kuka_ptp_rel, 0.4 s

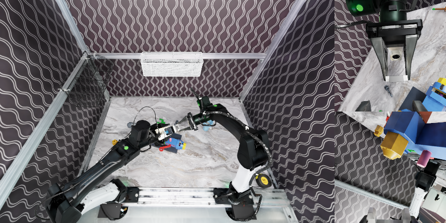R joints 21 106 87 -51 -64 83, 313 -20 219, -19 89 -41, -82 -37 -44, 35. L joints -40 60 49 -10 12 35, 257 44 279, 58 -73 -37, -78 -38 -49, 42. Camera -104 45 890, 62 1 -79, 1 -100 0

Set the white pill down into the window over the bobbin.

R: PTP_REL {A1 0.03, A2 0.10, A3 0.28, A4 -0.18, A5 -0.08, A6 -0.11}
R: GRIP(0.0)
L: GRIP(42.5)
